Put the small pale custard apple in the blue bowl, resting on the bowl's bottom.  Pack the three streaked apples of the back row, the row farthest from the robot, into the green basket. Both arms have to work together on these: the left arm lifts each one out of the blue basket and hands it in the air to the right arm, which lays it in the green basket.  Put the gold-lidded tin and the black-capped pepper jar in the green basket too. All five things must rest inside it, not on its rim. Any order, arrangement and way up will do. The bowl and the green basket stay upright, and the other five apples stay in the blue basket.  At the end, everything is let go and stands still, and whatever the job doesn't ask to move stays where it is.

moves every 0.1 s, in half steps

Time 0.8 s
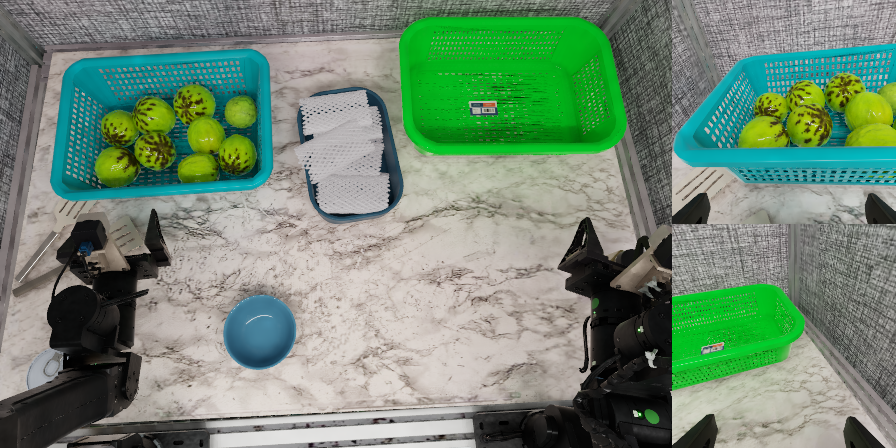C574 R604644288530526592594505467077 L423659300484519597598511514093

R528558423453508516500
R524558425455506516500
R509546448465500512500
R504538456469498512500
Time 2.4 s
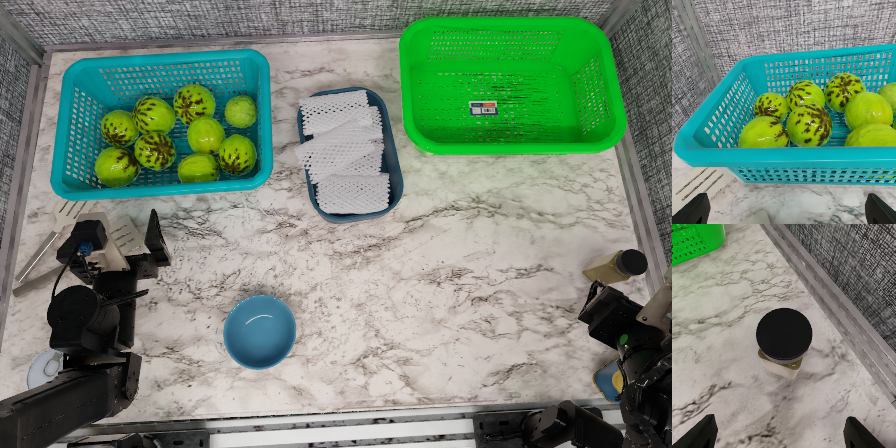C574 R614662269533569564588502452077 L423659300484519597598511514093

R506486494
R504484496
R504484498
R504482500
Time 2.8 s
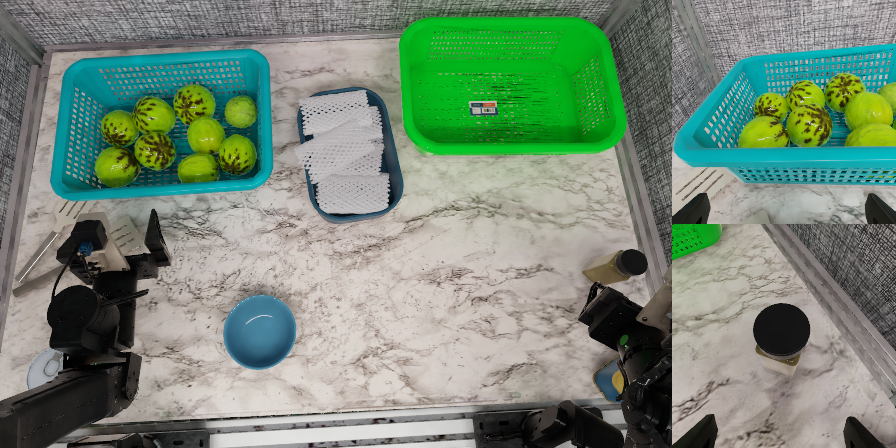C574 R614662268533570563588502452077 L423659300484519597598511514093

R504484500
R502488500
R502496500
hold
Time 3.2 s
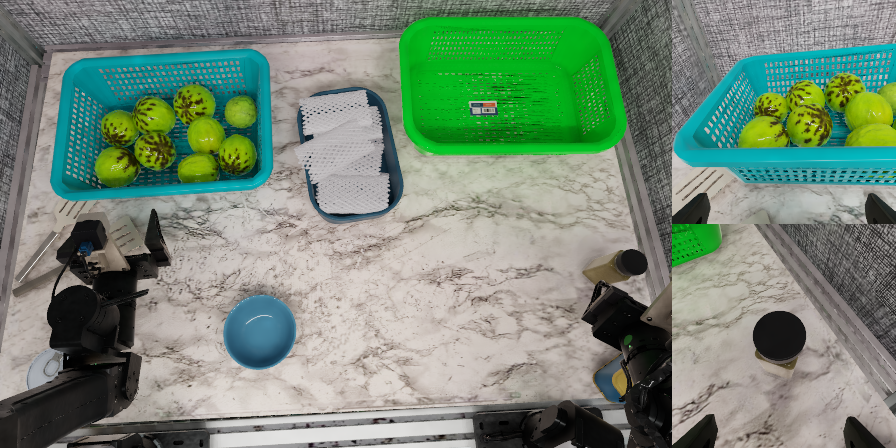C574 R614660268534569563587501451077 L423659300484519597598511514093

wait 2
R509516520
R518532539
R527546553
R529552558
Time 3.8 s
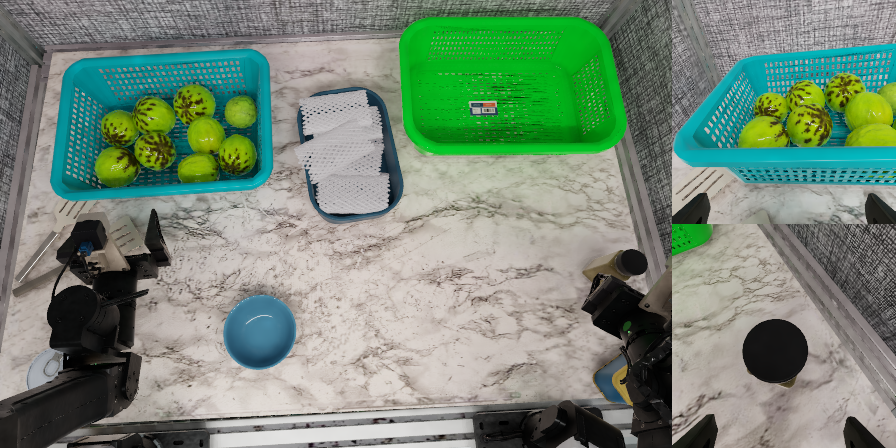C574 R617666272533573560587501451077 L423659300484519597598511514093

R527544555508500496500
R525534553510500495500
R524522547514500495500
R518522541512500495500
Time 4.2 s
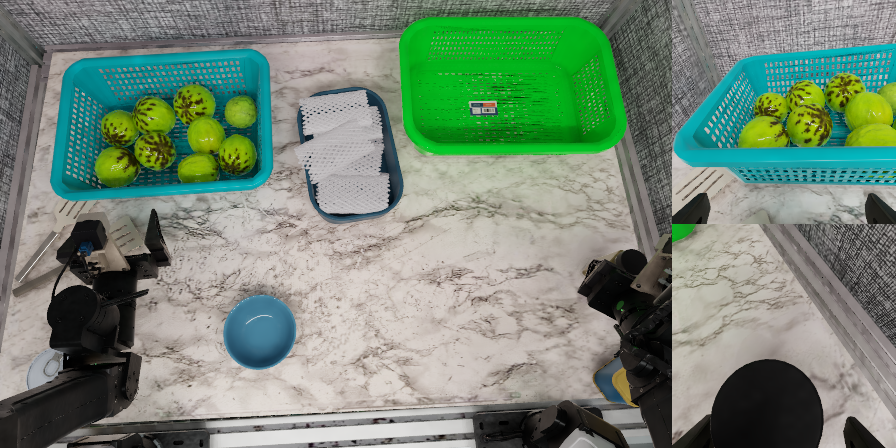C574 R621673279533573559587500451077 L423659300484519597598511514093

R513520529510500497500
R509518522508500498500
R503512512506500498500
R498510506
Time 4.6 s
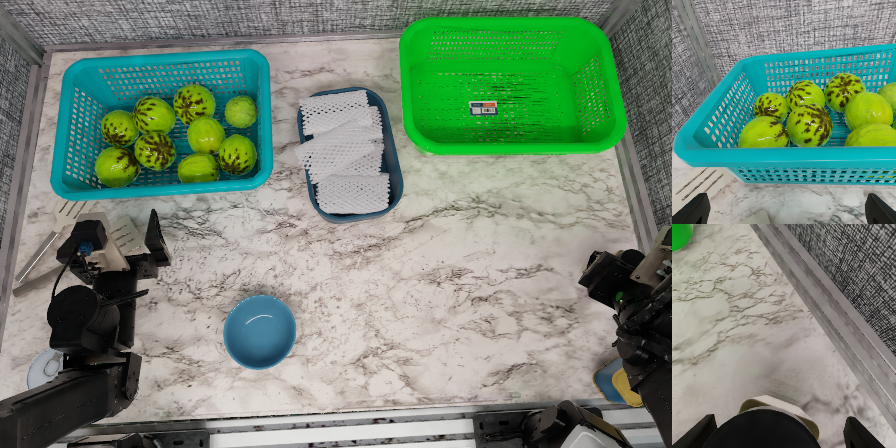C574 R623674283534571561587500451077 L423659300484519597598511514093

R496508500504500500460
R494512498502500502460
R492514496502500502460
R492514494500500502460
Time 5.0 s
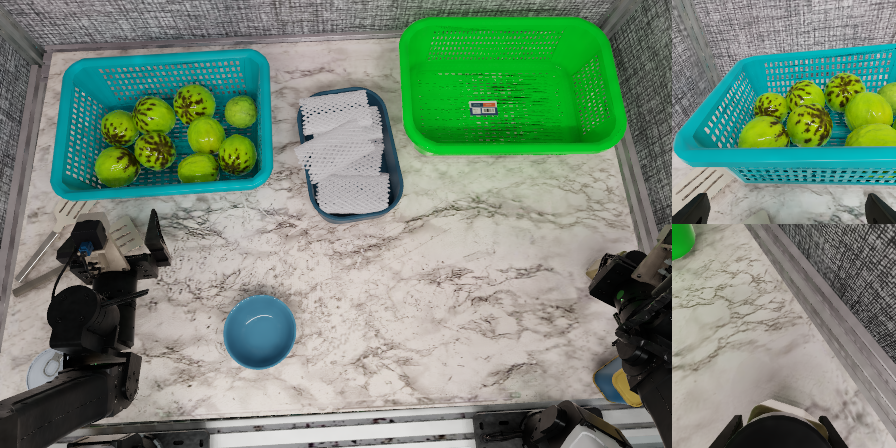C574 R623673284535569563587500451044 L423659300484519597598511514093

R492514494500500504460
R490516494498500504460
R490488492 L500490506
R490462492 L500482510498500500500
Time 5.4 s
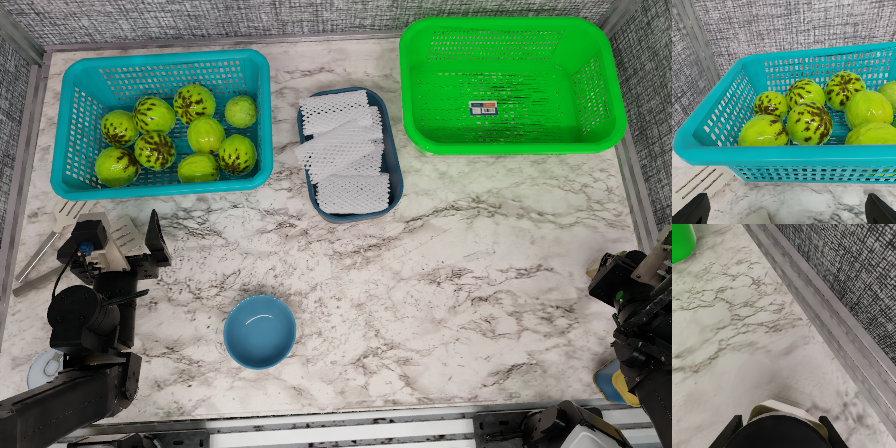C574 R623673283535569563587500451044 L423660300484520597598511514093

R486438501496498504490 L501470516494502502500
R487414521 L501460524494502502500
R482410541502494500490 L501466526486504503500
R478420543500494502490 L503482526478506505500
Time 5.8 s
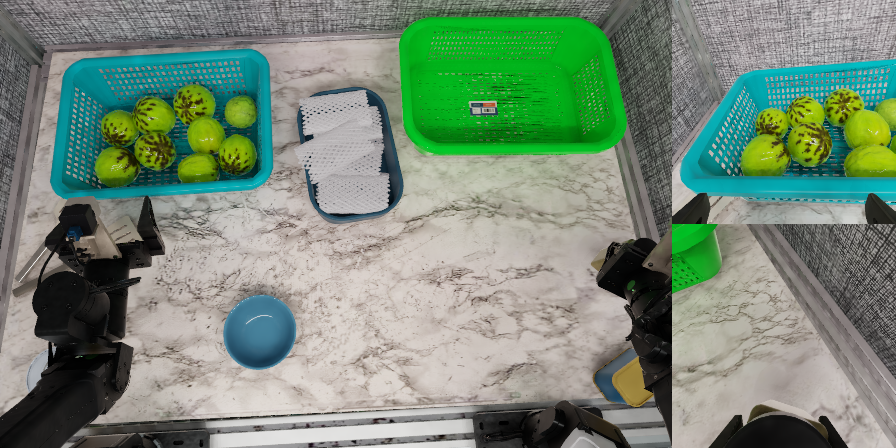C574 R620664286533570564589501454044 L423652303484519597598511514093

R476430545498492502490 L505492526472508507500
R476436549498492502490 L507496528470508506500
R471440555498492500490 L504502530470508506500
R469442559500492500490 L504502530472508507500
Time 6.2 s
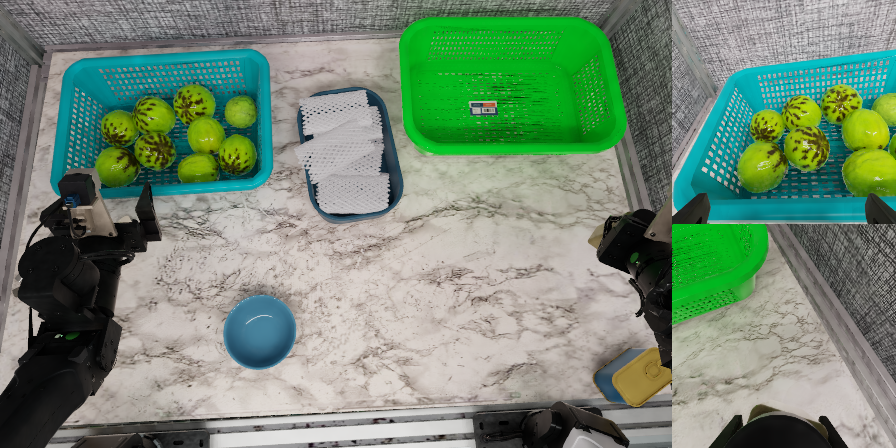C574 R614654295527571565592502461044 L424649309487531594599515509093

R467444562502490498490 L504504532472508507500
R467448564502492498490 L502508534472506507500
R465452568502492498490 L502512536472506507500
R462454570504492498490 L504512536474508507500
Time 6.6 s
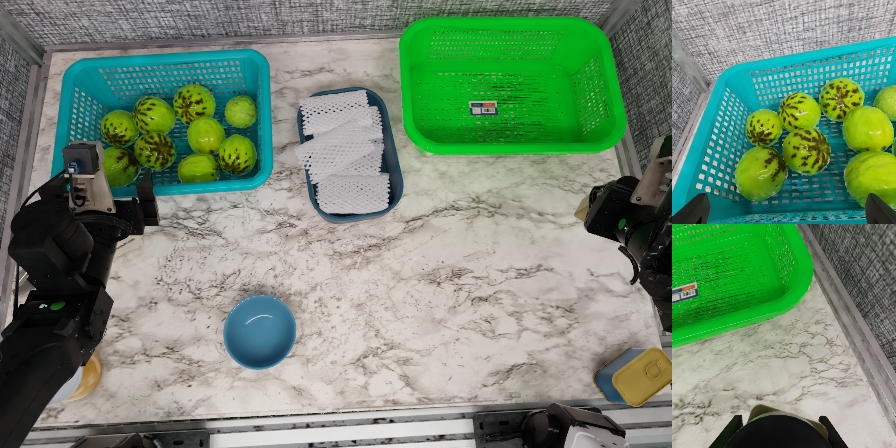C574 R607649306521572566595501468044 L424649315488541590598518504093

R462456570504492498490 L504512536474508507500
R462458570506492498490 L504512536474508507500
R460460572506492498490 L504510536476508507500
R460462574506492498490 L504512534476508505500
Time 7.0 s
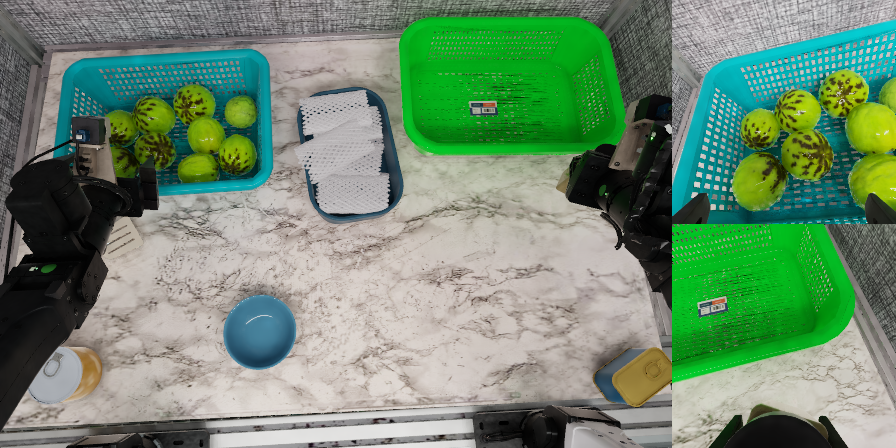C574 R600646316517572567597501475044 L424650321489551585598521499093

R458462574506492498490 L504514534476508505500
R458464574506490498490 L504514534476508505500
R456466574506490498490 L504512534476508507500
R456468574504490498490 L504514534474508507500
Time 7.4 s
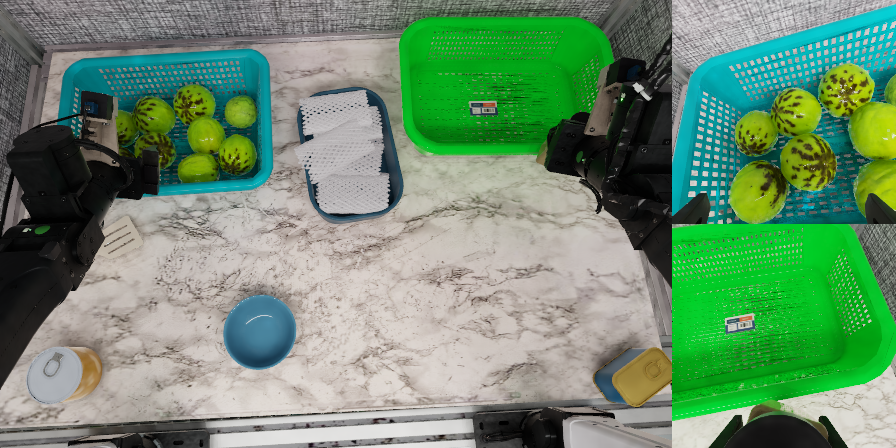C574 R592644328512572568598501482044 L424651327490560579597523495093

R454472576504490500490 L504514534474508507500
R454474574504490500490 L504516532474508505500
R452480574504490500490 L504520530474508505500
R450482572504490500490 L507520528472508505500
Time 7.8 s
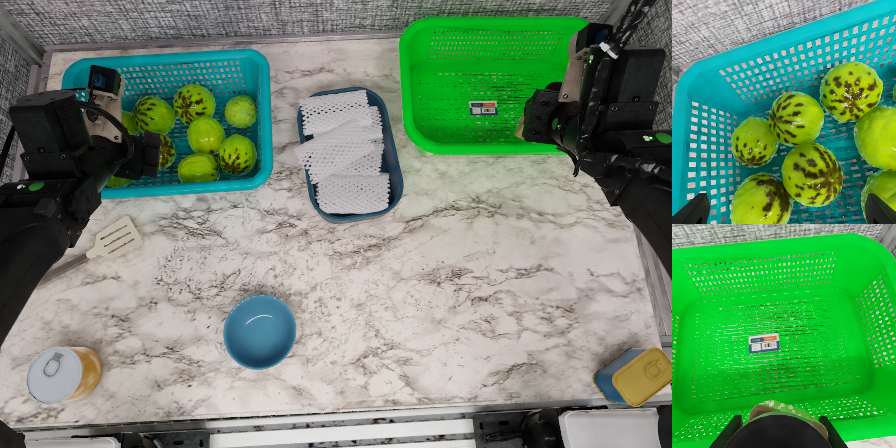C574 R584644339507572569599501488044 L424653333491568572596524490093

R450486574504488500490 L507520528472510507500
R450488572504488500490 L507520528472510507500
R450490574506488500490 L509520524472510507500
R446492573506486500490 L507522522472508507500
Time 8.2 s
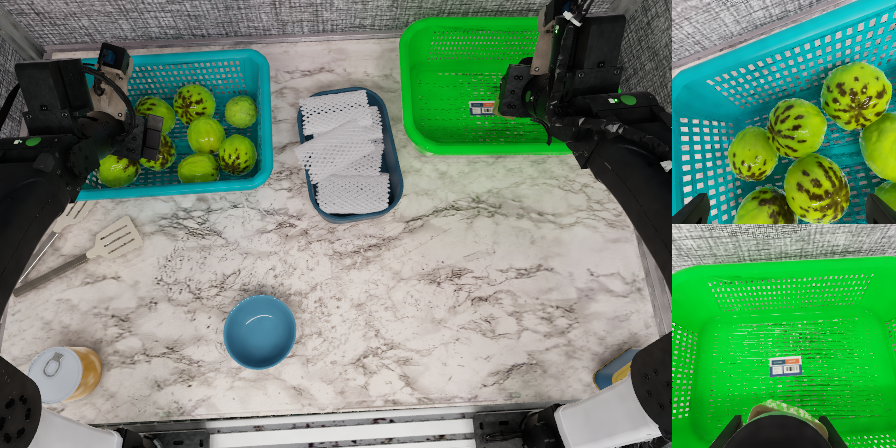C574 R576645350504572569600501493044 L424654340491576565595525484093

R444496573504484500490 L507522516472508507500
R444496573504484500490 L505522514472508507500
R446500571504484500490 L505520512470508506500
R447502567504484500490 L505520510470508506500
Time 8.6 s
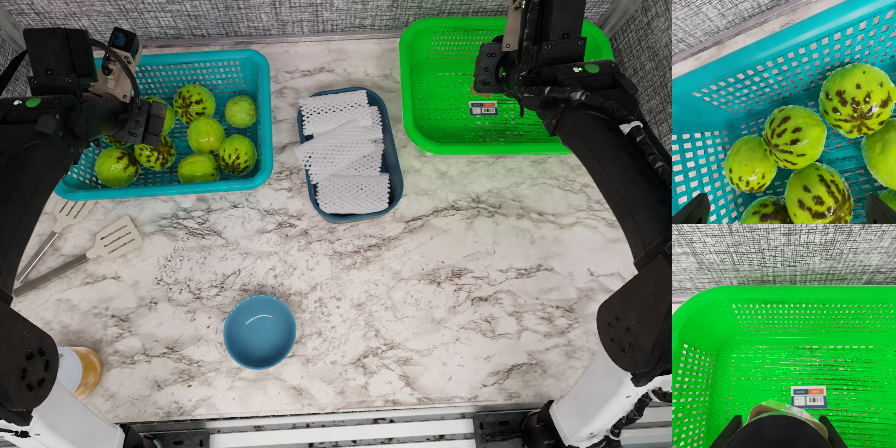C574 R568647362499572570600501499044 L424655345492582556594525478093

R462500546502486500490 L504518500476506505500
R464500540502486500490 L504522492476506505500
R468496536502488498490 L502520492478506505500
R468494540504488500490 L502516500480506505500
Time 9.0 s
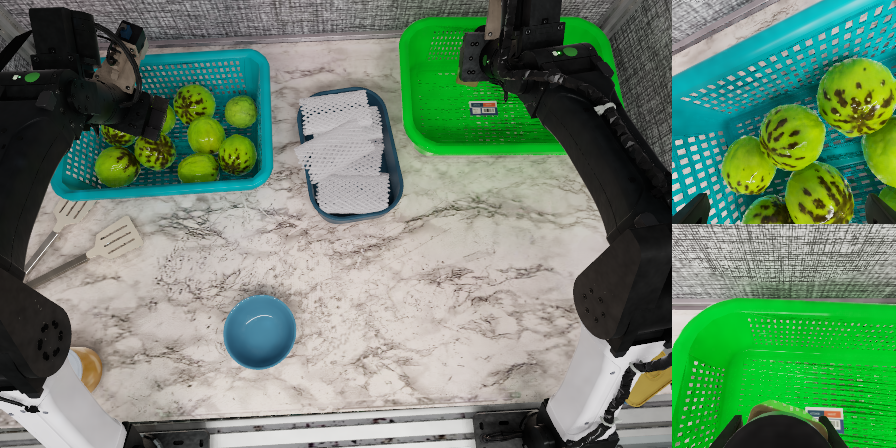C574 R564649368496572570600501504044 L425656346492587549593523473093

R466498536504488500490 L502516500480504507500
R471500529502488500490 L504516496480504507500
R477498525502488500490 L504514496482504507500
R479494523502488500490 L502516492482504505500
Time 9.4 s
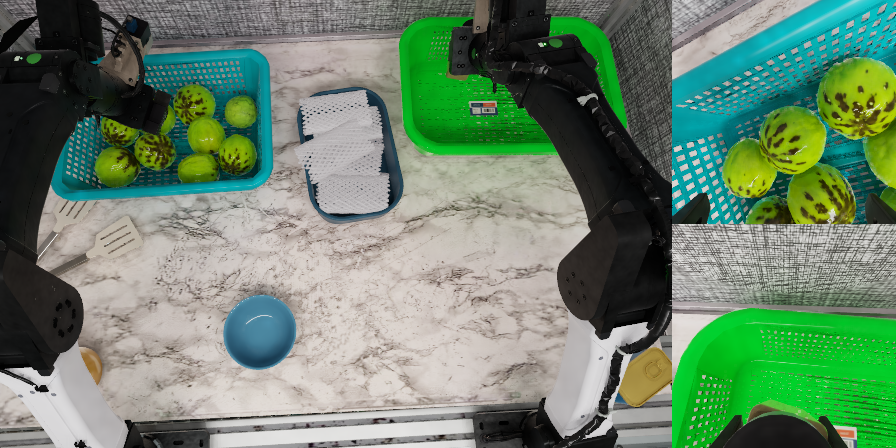C574 R561651372494572569600501507044 L425657347492589545593523471093

R483490517504490500490 L500514492484504505500
R483492517504490500490 L500514492484504505500
R481494517504488500490 L500514494482504505500
R479494521504488500490 L500514496482504505500
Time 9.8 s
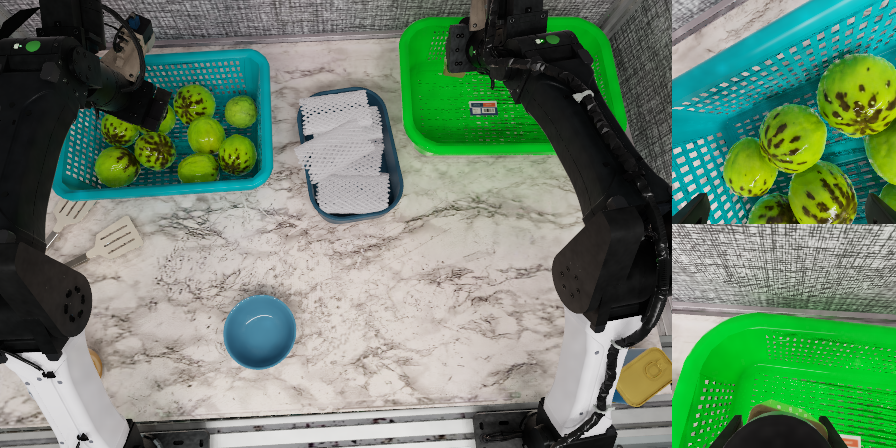C574 R559652374492572569599501511044 L425657349491591540592523468093

R481494517502488500490 L502516492482504505500
R485492513502490500490 L503518484484504503500
R488488509504492500490 L503516482486504503500
R490488507504494500490 L503512486490502503500
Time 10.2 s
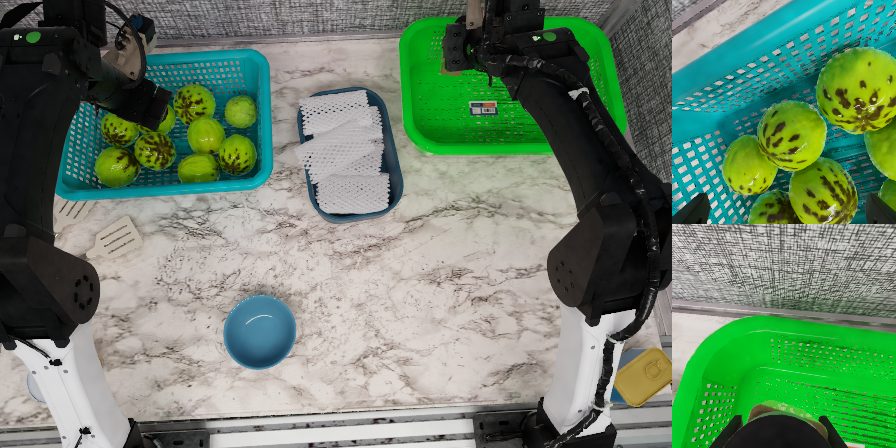C574 R558653375490572569599501513044 L425657348491593536592522466093

R490488507504494500490 L502510492494502504500
R490488507504496500490 L502510496
R492488508 L502508498
R494492504 L500506500
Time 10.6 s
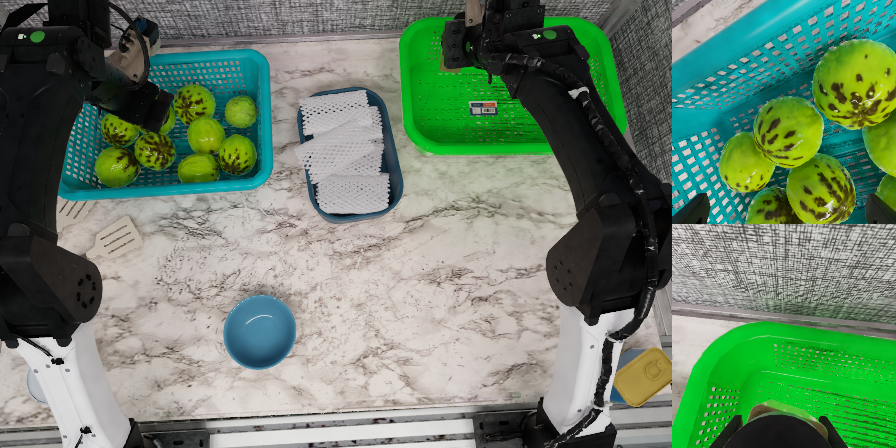C574 R557651375489571570599501515044 L425658347490593534591522465093

R496498502 L498504500
hold
L500496502
L500496502
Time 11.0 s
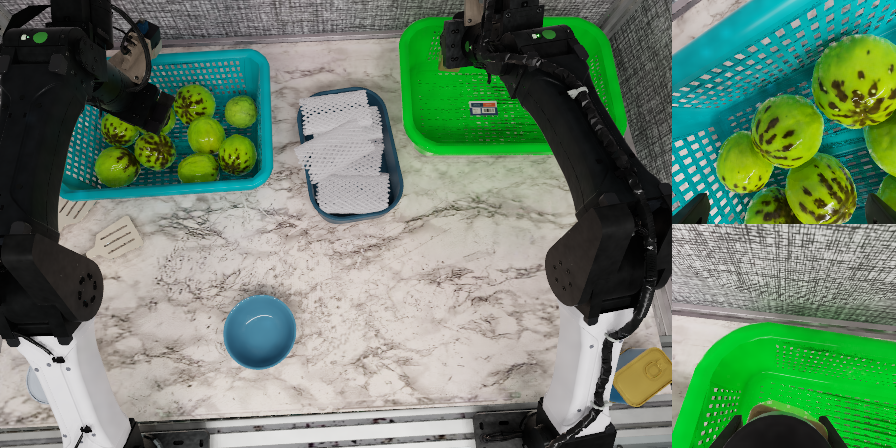C574 R557651376489571569599501515044 L425659347490594533591522465093

L500496502
L500496502
L500496502
L500496502
L500496502
L500496502
L500496502
L500496502
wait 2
R500520504502500500490 L497518514
R498542508506500502490 L495540528506500500500
R498568508 L492560536504500502500
R500586502 L490580534
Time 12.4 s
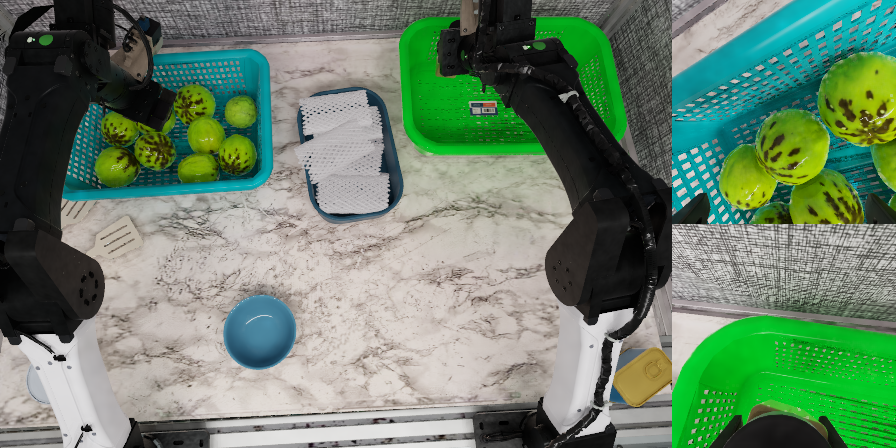C574 R557658376489571570599501515044 L425662351489592537591524466093

R498570506 L489588527
R498560510506498500490 L489582521
R498552508 L489566517
R498550504 L491558516
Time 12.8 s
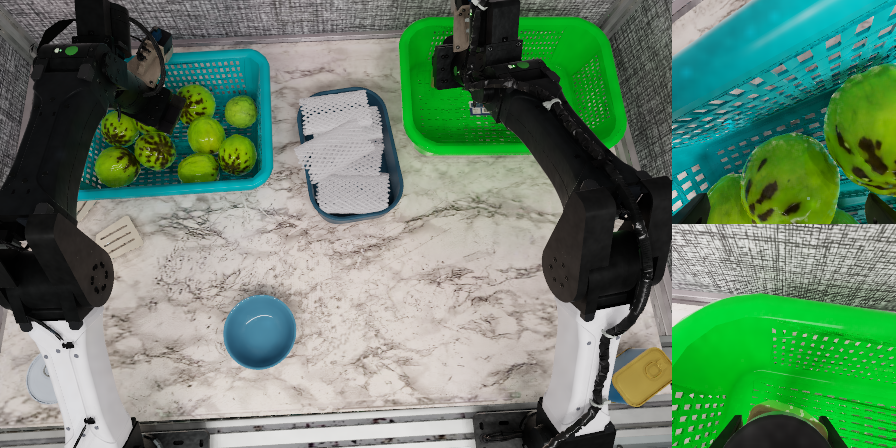C574 R557667377488570571599501515044 L425671354489592537591524465093

R500546498500498500490 L492552506494500502500
R500544492496498500490 L492550498492500502500
R500536490 L492538494492500502500
R500528490 L494526496494500502500
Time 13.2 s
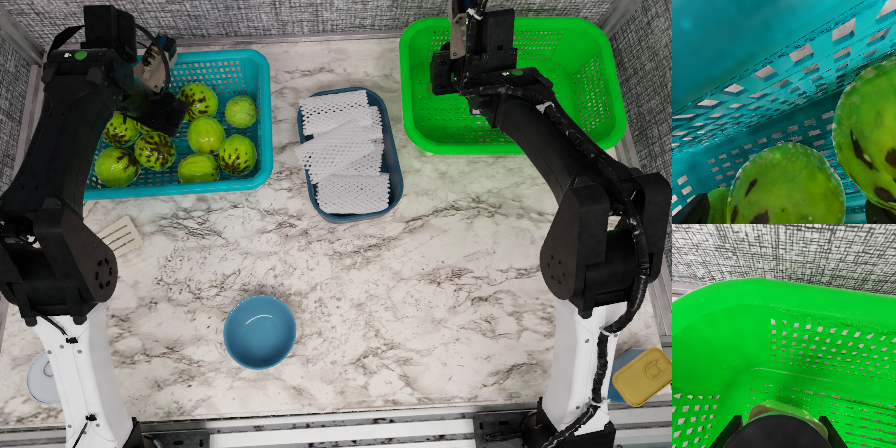C574 R557670377488570571599501515044 L424675355489593535590524465093

R500524492 L494522496
R500522492 L494522496
R500522492 L494522496
R500522492 L494522496
R500520492 L494520496
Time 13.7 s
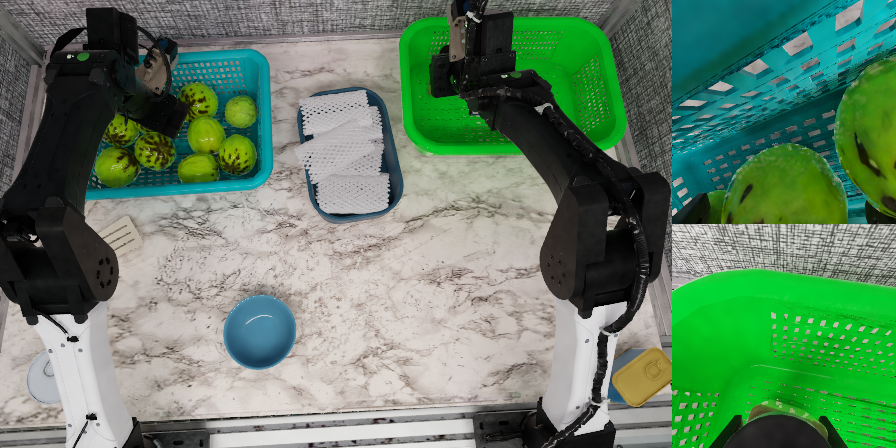C574 R557672376488570570599501516044 L424677354489593534590524464093

R500512496 L496512498
R500508496498500500530 L496504500500500500460
R502508496498500500530 L496500500500500500460
R502508496498500500526 L496498500500500500460
